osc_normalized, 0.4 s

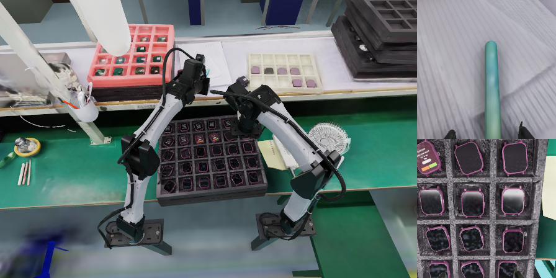R 280 -127 253, 21 1 -98, 3 -100 -1, 46. L 550 12 269, 79 -27 -56, -32 -95 0, 43. Camera -155 7 934, 53 -1 -85, -5 -100 -2

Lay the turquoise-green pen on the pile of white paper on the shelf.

[0.000, 0.000, 0.000, 0.000, 0.000, 0.000, 0.02, -0.048, 0.013, -0.001, 0.001, -0.006, -0.011, 0.04]
